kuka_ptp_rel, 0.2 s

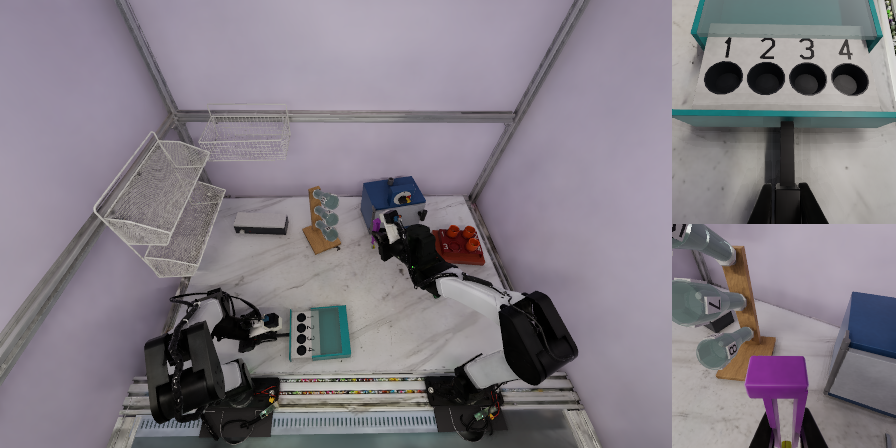R joints 24 86 47 20 -8 -3, 404 -85 189, 79 52 -33, 55 -83 0, 16. L joints 21 75 27 -57 42 112, 142 235 29, 5 -70 -72, -100 -7 0, 14. Camera -120 54 882, 63 -1 -78, -1 -100 1

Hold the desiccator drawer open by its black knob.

R: PTP_REL {A1 7.06, A2 0.95, A3 0.46, A4 0.87, A5 1.69, A6 0.55}
R: GRIP(12.8)
L: PTP_REL {A1 0.18, A2 0.07, A3 0.14, A4 -0.22, A5 -0.07, A6 0.24}
L: GRIP(8.1)
